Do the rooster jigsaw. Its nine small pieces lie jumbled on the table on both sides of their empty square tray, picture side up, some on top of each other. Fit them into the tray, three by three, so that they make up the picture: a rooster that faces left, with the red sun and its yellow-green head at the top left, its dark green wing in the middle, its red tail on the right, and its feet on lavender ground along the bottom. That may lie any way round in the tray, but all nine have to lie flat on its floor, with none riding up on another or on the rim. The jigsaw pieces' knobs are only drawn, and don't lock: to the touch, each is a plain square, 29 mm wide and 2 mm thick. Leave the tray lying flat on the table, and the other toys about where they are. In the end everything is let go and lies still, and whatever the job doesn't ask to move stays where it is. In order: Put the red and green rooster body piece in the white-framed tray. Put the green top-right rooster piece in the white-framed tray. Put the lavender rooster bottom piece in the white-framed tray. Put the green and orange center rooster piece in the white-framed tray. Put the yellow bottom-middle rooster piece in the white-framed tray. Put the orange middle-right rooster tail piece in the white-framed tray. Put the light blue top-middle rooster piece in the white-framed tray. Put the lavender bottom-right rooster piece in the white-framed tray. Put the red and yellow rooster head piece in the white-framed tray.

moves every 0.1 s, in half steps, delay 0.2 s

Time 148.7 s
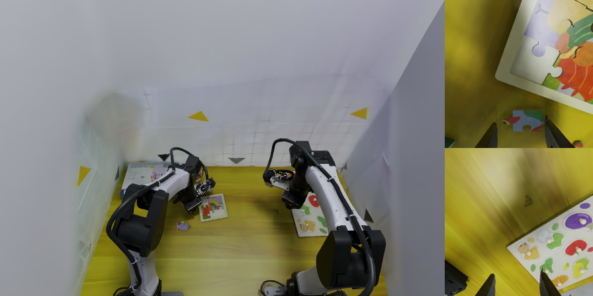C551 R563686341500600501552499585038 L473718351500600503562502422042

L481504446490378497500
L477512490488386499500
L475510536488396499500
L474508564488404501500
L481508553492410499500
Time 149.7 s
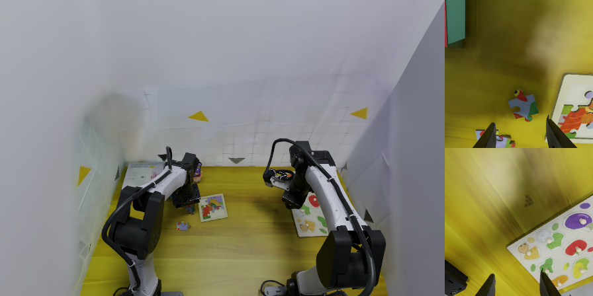C551 R563686341500600501552499585038 L471715351502600499594499533043

L499530488494472501500
L500532482494484501500
L498528482492492503500
L496524482492494503500
L493520485492496503500
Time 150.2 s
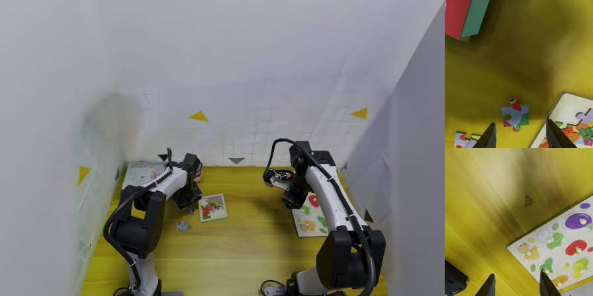C551 R563686341500600501552499585038 L472717353503600502585497553043

L493518485494498503500
L493518485494500503500
L493518485494500503500
L495514488494500503500
L495508494
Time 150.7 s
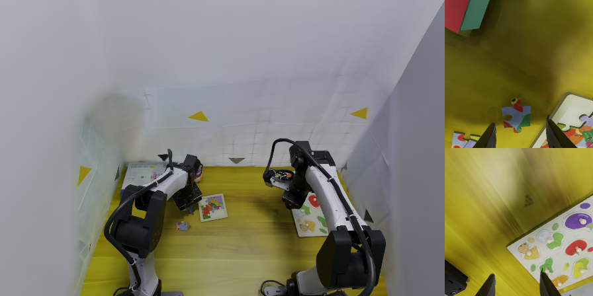C551 R563686341500600501552499585038 L472718352503600500584497554043

L496504496
L498502496
hold
hold
hold
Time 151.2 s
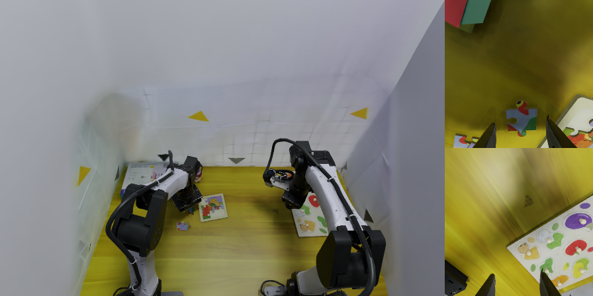C551 R563686341500600501552499585038 L472720351502600499584499554043

hold
L502506496
L506512495
L506516495
L506516501
L504512502
L502506504
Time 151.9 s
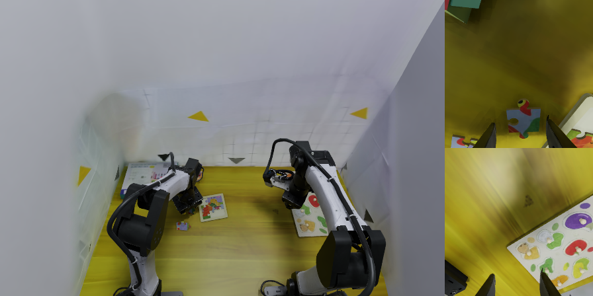C551 R563686341500600501552499585038 L472722350501600497584501554043

L502504504
L502504504
L502504504
L502504504
L502504504
L502506504
L502506504
L502504504
L502506504
L502506504
L502504504
L502504504
L502506504
L502504504
L502504504
L502506504
L502506504
L502504504502498498481
L502504502502500498481
L500504498500500500491
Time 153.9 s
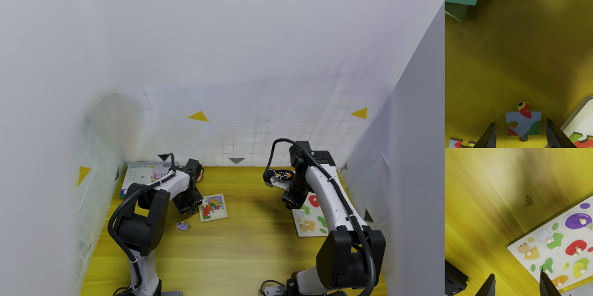C551 R563686341500600501552499585038 L473722350501600498584500554038

L500504498
L500504498
L500504498
L500504498500500500506
L500504498
L505482514506500497500
L509460533512500495500
L529448511512528497500
L547436490512556499500
L578432477510598501500
L598432476508626503500
